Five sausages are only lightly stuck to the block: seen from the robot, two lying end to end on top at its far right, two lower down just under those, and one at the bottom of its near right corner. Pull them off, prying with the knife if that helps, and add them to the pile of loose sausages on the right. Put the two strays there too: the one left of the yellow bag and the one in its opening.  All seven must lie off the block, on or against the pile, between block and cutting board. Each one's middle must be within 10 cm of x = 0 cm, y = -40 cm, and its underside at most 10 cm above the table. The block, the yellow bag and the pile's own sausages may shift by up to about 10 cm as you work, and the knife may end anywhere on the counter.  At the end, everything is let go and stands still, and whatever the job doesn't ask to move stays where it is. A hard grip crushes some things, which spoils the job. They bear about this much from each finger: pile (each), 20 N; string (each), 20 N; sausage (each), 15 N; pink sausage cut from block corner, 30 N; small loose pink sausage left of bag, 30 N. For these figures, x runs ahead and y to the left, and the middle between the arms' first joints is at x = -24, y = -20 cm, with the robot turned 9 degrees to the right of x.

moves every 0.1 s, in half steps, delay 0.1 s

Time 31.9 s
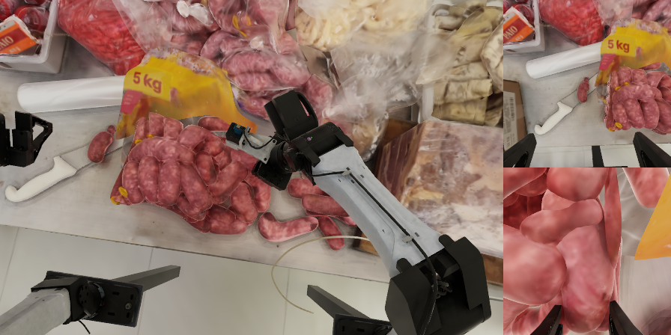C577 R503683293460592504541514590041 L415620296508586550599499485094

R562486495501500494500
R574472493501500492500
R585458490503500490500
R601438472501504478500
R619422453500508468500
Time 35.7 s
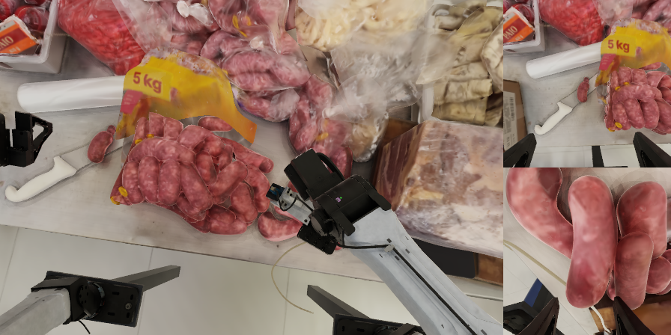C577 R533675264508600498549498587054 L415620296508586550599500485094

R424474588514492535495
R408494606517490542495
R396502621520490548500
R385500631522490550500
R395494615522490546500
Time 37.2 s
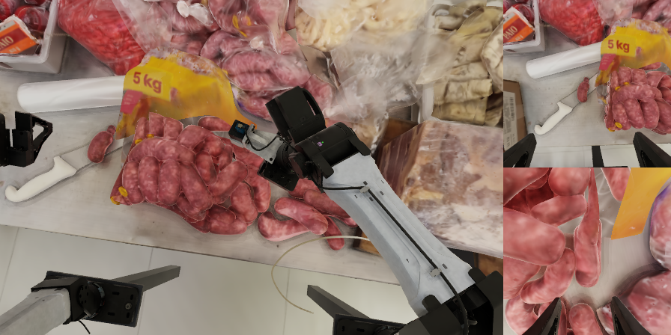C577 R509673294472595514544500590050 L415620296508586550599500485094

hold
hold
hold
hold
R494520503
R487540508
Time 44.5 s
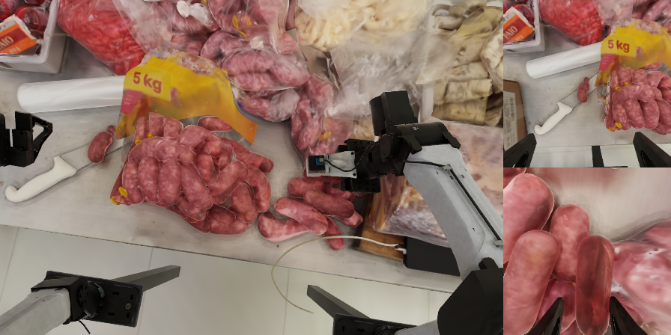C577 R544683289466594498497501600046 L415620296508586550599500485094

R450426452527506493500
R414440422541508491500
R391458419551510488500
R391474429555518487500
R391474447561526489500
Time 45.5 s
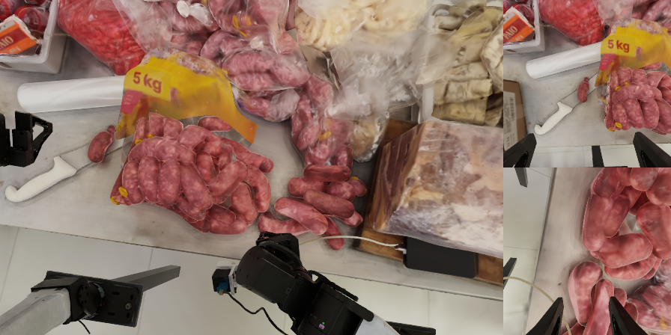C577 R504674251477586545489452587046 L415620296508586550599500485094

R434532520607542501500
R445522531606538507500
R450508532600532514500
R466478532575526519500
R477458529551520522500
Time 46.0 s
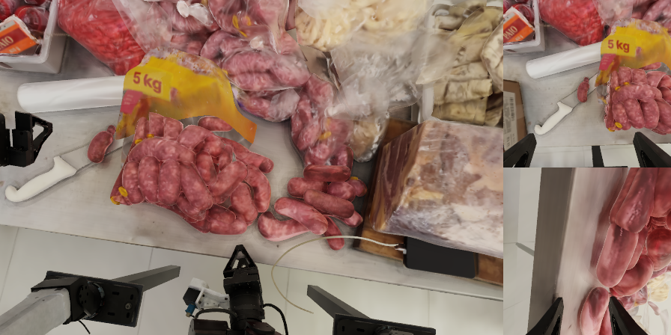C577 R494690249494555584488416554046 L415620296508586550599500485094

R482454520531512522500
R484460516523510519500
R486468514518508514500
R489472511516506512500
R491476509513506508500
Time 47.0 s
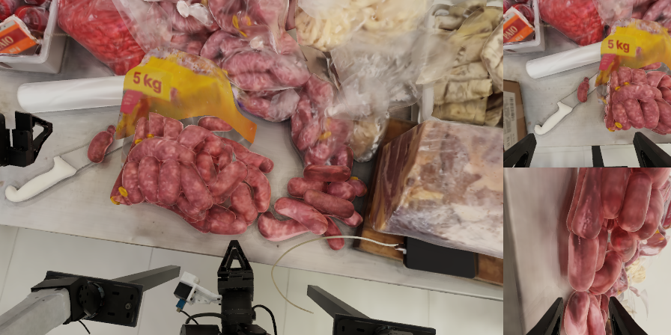C577 R491684252495537593501407538046 L415620296508586550599500485094

R502506500
R502516514
R499526526
R501532540
R497534545
R491524539496496500500
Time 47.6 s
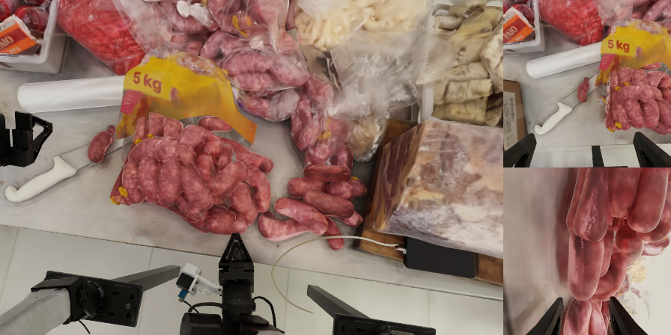C577 R492687257497536593500407536046 L415620296508586550599500485094

R486516534496494502500
R486510518494492503500
R489508507494492501500
R492508501494494501495
R494506499496494502495
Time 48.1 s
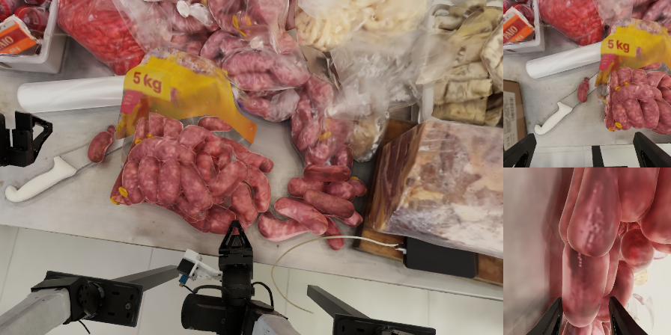C577 R491689262497537593499407537044 L415620296508586550599500485094

R494506499496496502492
R494504501497496504492
R494502501497498504492
R496498502498498504492
R497496490498498504492
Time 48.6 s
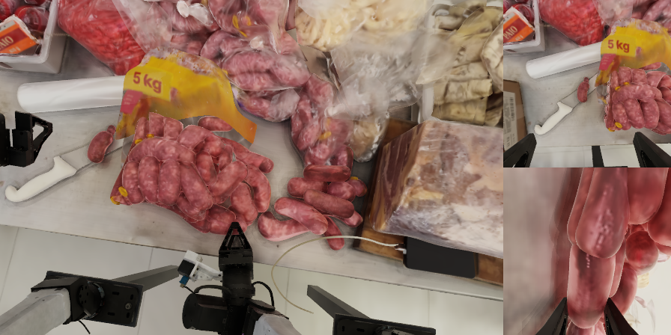C577 R491690262496538593498407537035 L415620296508586550599500485094

R500492480498498504492
R506484463498500504492
R514478448498500504495
R525448443498500500506
R536420445
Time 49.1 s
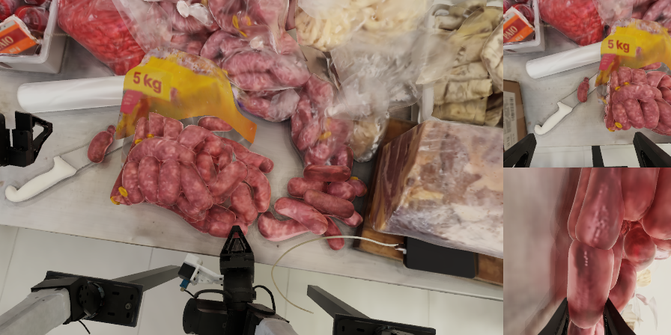C577 R492689259495539592500408539033 L415620296508586550599500485094

R555394475494504501500
R574384495490506497500
R608416523459508493500
R637452546432508488500
R652482558410506485500
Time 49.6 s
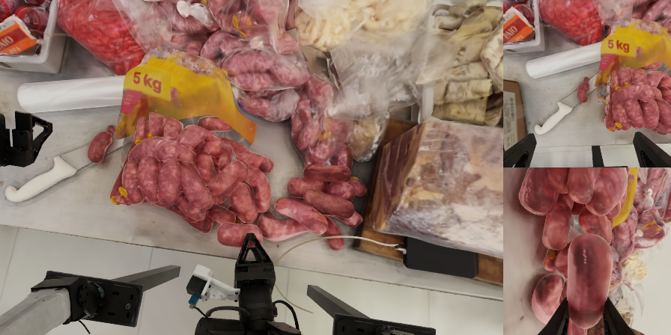C577 R502669258494548588507413548033 L415620296508586550599500485094

R644498545397498484500
R633514530392488487500
R627526521390482493500
R624536513391480497500
R616544510393478501500
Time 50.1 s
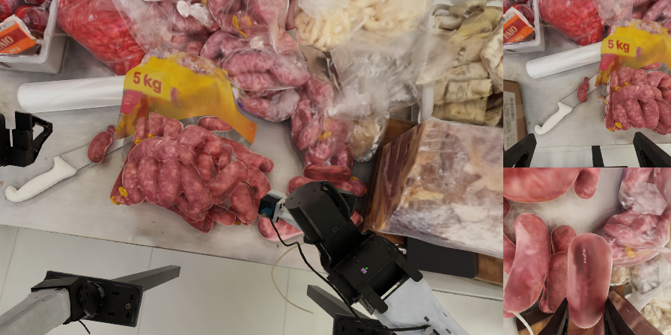C577 R535665278506587549518450585033 L415620296508586550599500485094

R588536495408478505500
R565524484423478509500
R526508463447478508500
R501496456465482508500
R490492451476486505500
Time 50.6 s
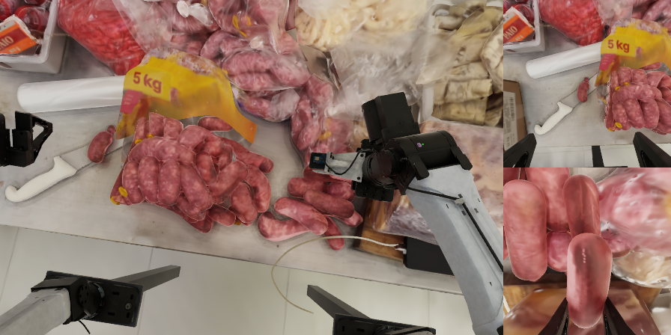C577 R554672287504599510516490598033 L415620296508586550599500485094

R489490457480490504500
R490490465484494504500
R490490469486494504500
R493492473488496501500
R495494476490498501500
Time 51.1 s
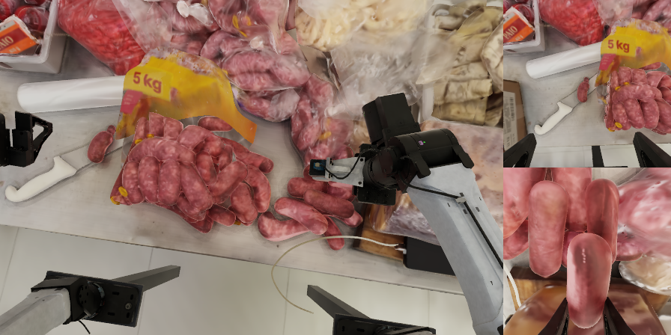C577 R553671283502600504512496599033 L415620296508586550599500485094

R498496484494500501500
R499498492
hold
hold
hold
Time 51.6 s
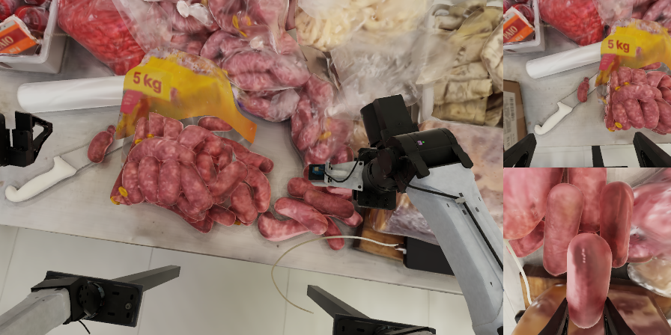C577 R553671281502600500511500599033 L415620296508586550599500485094

hold
R502512502
R504526500
R504536500
R506544497
R504538502
R504536503
R504528503502500500514
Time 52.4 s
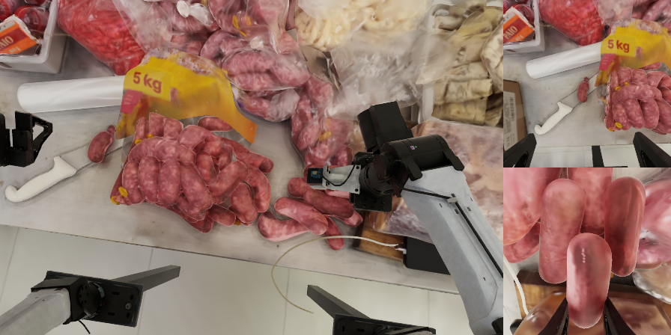C577 R553676280501600500511500599033 L415620296508586550599500485094

R504522503
R506518501500500498505
R506518497
R505496495
R505474495
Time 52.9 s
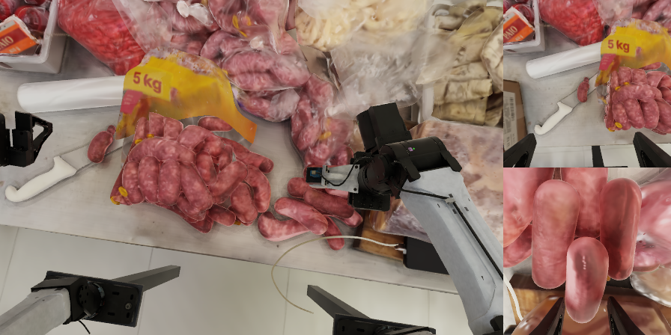C577 R553677281501600502511498599043 L415620296508586550599500485094

R472464503499500508500
R437458514500500516500
R392476519501500528505 L494514513500518500465
R364496523498500536505 L487528524500538500465
R355514534497504541500 L484572532500544500475
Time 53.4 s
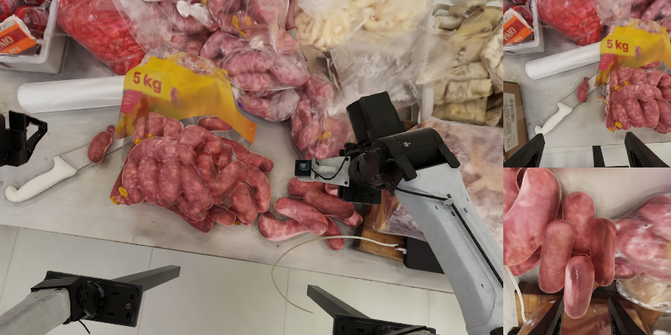C577 R542670284493600505508496600046 L415621297510586549598500482069

R353516554499506542500 L488610538500542500493
R359510580503508540507 L498638532502536500504
R362506595505506538507 L498634534510530501505
R370506606504506534500 L496628537518526500500
R376508608502506532500 L495622539522522501500
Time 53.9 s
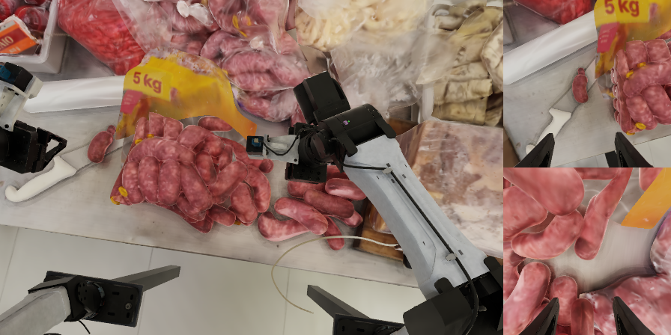C577 R513672298469595505508497600054 L412652299520591537592495462059

R382508609502504530500 L493620541522520501500
R386510605499504528500 L491622543522520501500
R407510580497502523495 L491602543520518502494
R428514555494502517495 L491584541518516500494
R462516519491502509500 L494540537518512500500
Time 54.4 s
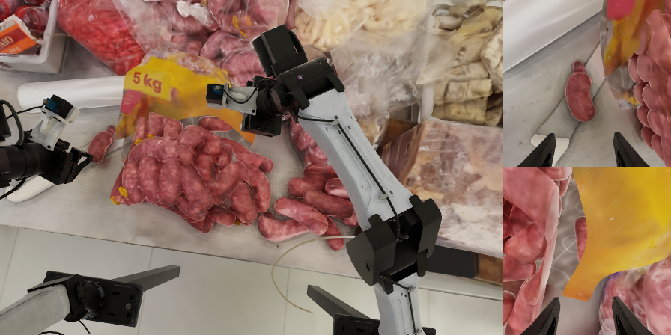C577 R494672319455589511510493599051 L411676300524590538589496454055

R482516502491502505500 L498510531516508500500
R495516493490502501500 L500498520512506499500
R496514497492502503500 L503500510506504497500
R494514501494502503500 L504502503
R494516501 L504504500
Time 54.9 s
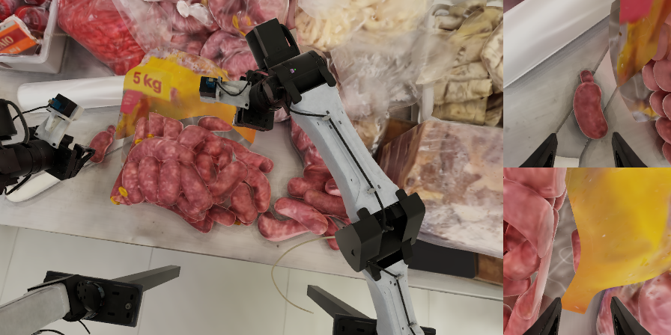C577 R491672320453588508510496599049 L410679305524587543587500451054

R494516503 L504504498
R496510502 L502504498
R498502502 L502504496
R498496502 L502504498
R500496502
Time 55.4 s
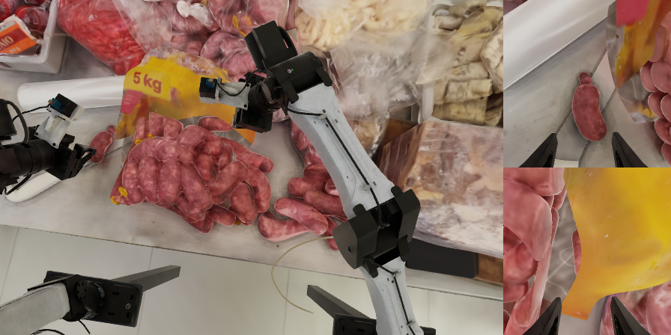C577 R490675320453588507511499599049 L411679305526587543587499450054

R500496502
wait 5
R490510503
R480524502500500502500
R470544504
R460564501497500504500
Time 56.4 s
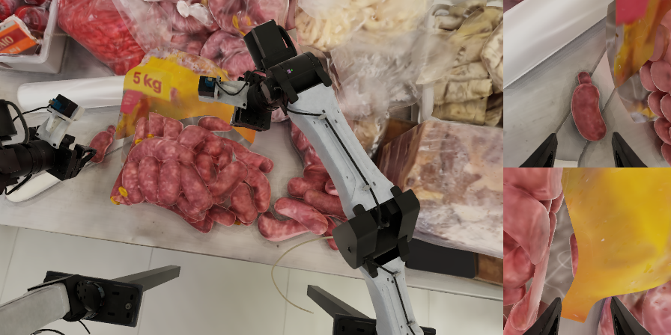C577 R489674321451587508511497599049 L411679305526587543587499450054

R456580501495500505500
R456586501493500505500
R460576505495500505500
R464564504
R470550504498500502495
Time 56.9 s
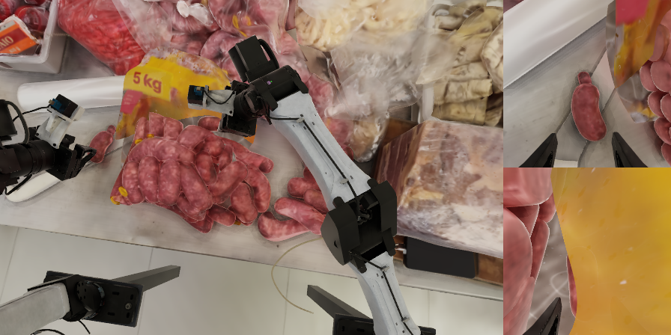C577 R482686321449586506511499599049 L411679305526587543587499450054

R474538503500500502495
R480524504500500502495
R487514506500500502495
R493512505500502500495
R494512501500502500495
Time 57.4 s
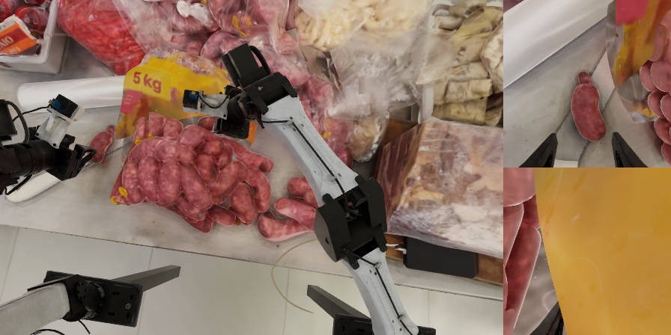C577 R479691321448585506511500599041 L411679305526587543587499450054

R496514500500500500495
R496514500500500500495
R498514498498500498495
R500514498498500498495
R512500497498500498495
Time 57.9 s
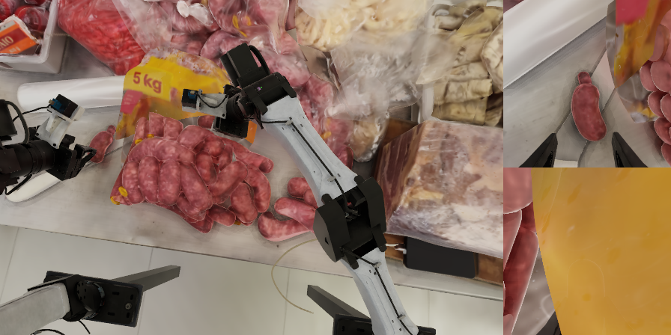C577 R478691322448585507511499599034 L411679305526587543587499450054

R524486495498500498495
R551458492498500498508
R577430487
R602402463499498494500
R614376446503494494500
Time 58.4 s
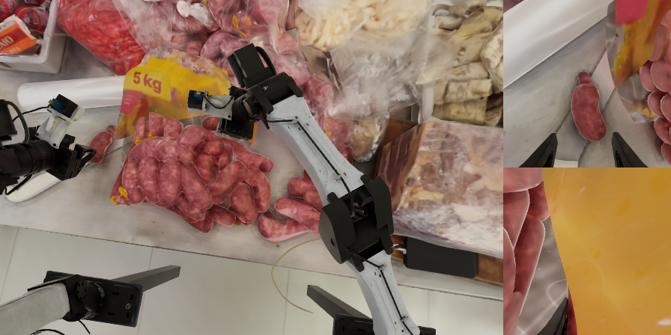C577 R486690319449586503512504599033 L411679305526587543587499450054

R610358424508488497500
R604352415512484499500
R607386400512482499500
R614422391508482497500
R619466387505484495500
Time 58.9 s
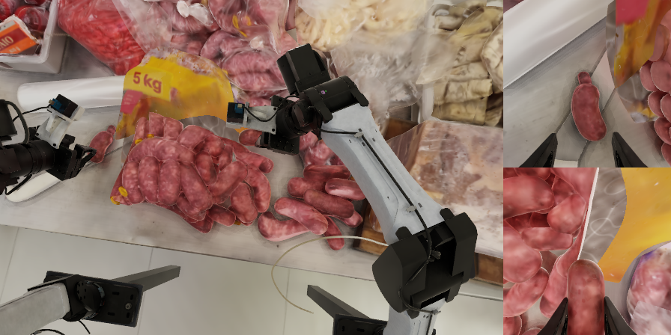C577 R505673304452588501507503600033 L411679305526587543587499450054

R618492393506484497500
R596500412508484499500
R571496437512484501500
R537482471514486502500
R517474488513490505500
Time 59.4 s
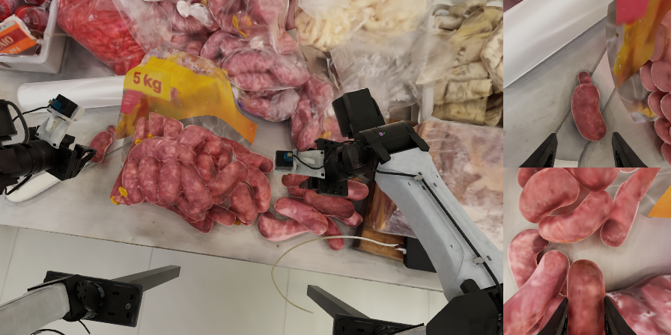C577 R526676285456590496502506600033 L411679305526587543587499450054

R504470498511492505500
R503472496508496503500
R503472492506496503500
R503472492506498503500
R503474492504498503500
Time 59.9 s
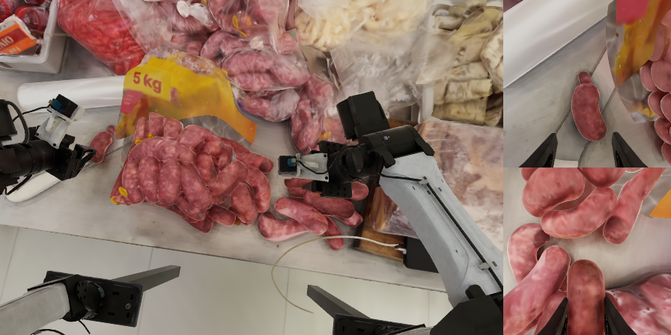C577 R526675285455589498498501600034 L411679305526587543587499450054

R501484492
R501496494
R501502494
R502502496
hold
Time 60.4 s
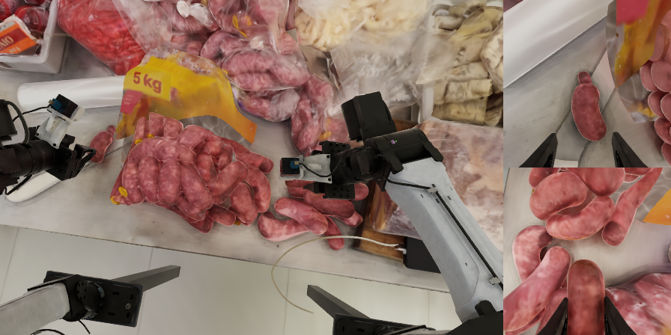C577 R526672285454589500498499600034 L411679305526587543587499450054

hold
hold
hold
R504518500500500496500 L505518507500498500500
R506534499501500492500 L510536517500496500500
R506544501501500492500 L513554527502492500500
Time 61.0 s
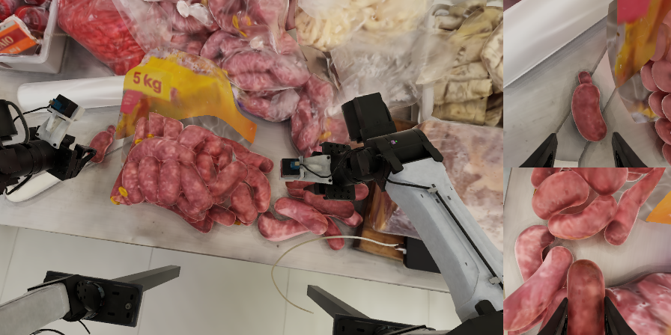C577 R527673284454589498498501600034 L411680305526587542587498451054

R507544509503500492500 L516558536504492502500
R506532515505502493514 L513542541506492501495
R506526515505502493500 L507528541510494503495
R506522513503500494500 L500510534510494503494
R505520511501500494500 L499502524508496501494
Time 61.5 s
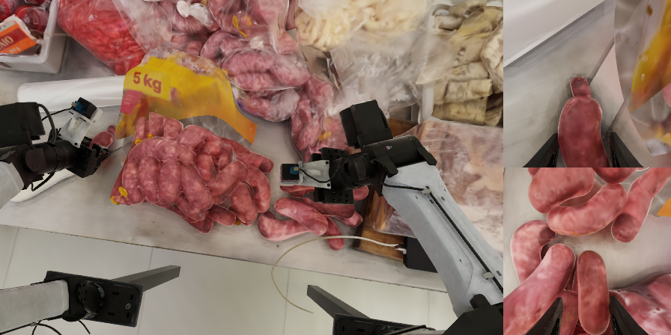C577 R527677283455589498498501600047 L414691308524588541588497453048

R511498509501500494500 L500500514506496501494
R515478508501500492500 L501500510504498500494
R526456481502510496500 L501500510504498500494
R537440455504520498500 L501500508502500500494
R549438405504536502506 L501500506502500500494
